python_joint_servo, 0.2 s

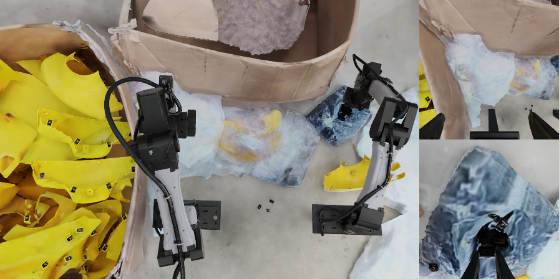R joints -12 166 116 -40 1 3, 465 -365 94, -1 -1 -100, -26 -96 1, 16. L joints 13 76 98 -85 7 11, 268 305 617, 48 -1 -88, 0 -100 1, 92. Camera 58 195 1504, 17 1 -99, 3 -100 0
right.servo_j([-0.209, 2.905, 2.017, -0.699, 0.022, 0.058])
right.gripper.move(0.016)
left.servo_j([0.219, 1.326, 1.709, -1.482, 0.125, 0.194])
left.gripper.move(0.092)

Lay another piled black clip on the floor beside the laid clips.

right.servo_j([-0.210, 2.714, 1.912, -0.791, 0.018, 0.058])
right.gripper.move(0.012)
